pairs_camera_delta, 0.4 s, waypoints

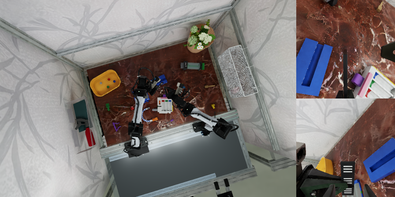R 145 -81 1199, -54 -73 42, 61 0 80, 35. L 76 -92 1235, 73 -18 66, 55 72 -42, 4. Camera 1378, 0 -5 -100

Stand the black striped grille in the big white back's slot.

R: position x=+25 y=-2 z=+8 rotation rx=-2.0 ry=+0.7 rz=-5.7 grip=-35 | L: position x=+5 y=+15 z=+4 rotation rx=+1.4 ry=-4.1 rz=+3.0 grip=-3
